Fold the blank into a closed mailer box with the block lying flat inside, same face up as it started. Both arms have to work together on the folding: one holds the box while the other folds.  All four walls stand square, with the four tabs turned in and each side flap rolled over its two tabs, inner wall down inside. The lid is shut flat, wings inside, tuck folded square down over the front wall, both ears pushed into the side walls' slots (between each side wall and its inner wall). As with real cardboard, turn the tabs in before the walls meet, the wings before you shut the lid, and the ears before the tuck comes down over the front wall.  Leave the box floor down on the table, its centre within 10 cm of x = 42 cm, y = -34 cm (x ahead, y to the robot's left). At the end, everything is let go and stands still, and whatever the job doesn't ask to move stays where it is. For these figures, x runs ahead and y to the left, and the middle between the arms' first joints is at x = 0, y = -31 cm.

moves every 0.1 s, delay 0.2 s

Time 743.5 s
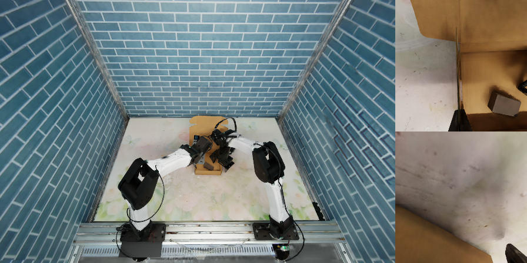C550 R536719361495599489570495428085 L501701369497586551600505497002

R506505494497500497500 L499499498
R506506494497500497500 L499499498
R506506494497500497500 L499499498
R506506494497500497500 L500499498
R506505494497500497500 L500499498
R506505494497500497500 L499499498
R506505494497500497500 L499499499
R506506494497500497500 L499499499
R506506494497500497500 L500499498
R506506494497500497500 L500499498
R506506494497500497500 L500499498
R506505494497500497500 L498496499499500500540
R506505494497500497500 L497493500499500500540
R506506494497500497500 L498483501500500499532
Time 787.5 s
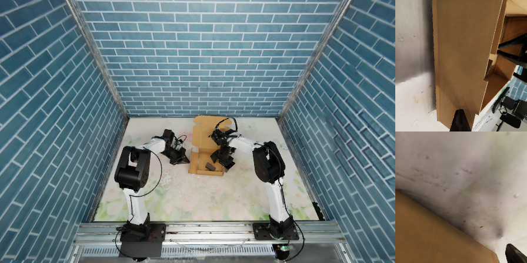C550 R537719360496599488569494428085 L492707366567574495574433503000

R504506496498499497500 L498492507504500501500
R503506496498499498500 L498492507505500501500
R503506496498499497500 L498492507505500501500
R503506496498499497500 L498492507505499501500
R503506496498499498500 L498493507504500501500
R503506496498499497500 L498493507504499501500
R503506496498499497500 L498493507504500501500
R503506496498499497500 L498493507504500501500
R504506496498499497500 L498493507504500501500
R504506496498499498500 L498493507504500501500
R503506496498499497500 L498493507504500502500
R503506496498499497500 L499493506504500501500
R503506496498499497500 L499494504503500501500
R503506496498499497500 L498496503
R503506496498499498500 L498496503
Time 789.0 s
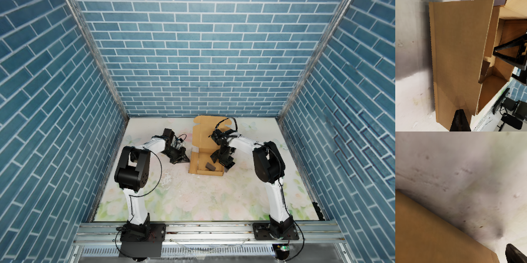C550 R537719360496599488569494428085 L492706367567574496574433502000

R503506496498499497500 L498496503
R503506496498499497500 L491497502502498500500
R503506496498499497500 L485497501503496498500
R503506496498499497500 L482497500502495498500
R503506496498499498500 L485499498502497498500
R503506496498499497500 L490499498501498497500
R503506496498499497500 L492500497501499496500
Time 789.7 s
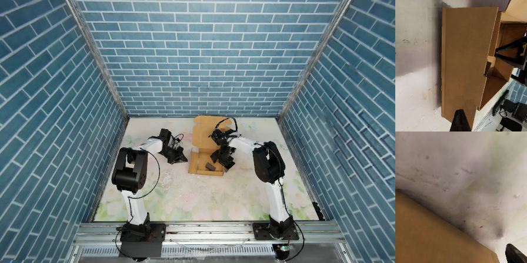C550 R537719360496599488569494428085 L487705367567574500574433504000

R503506496498499497500 L492500496501499496500
R503506496498499497500 L491499497501498496500
R503506496498499497500 L492498497502498496500
R504506496498499497500 L492497497502498496500
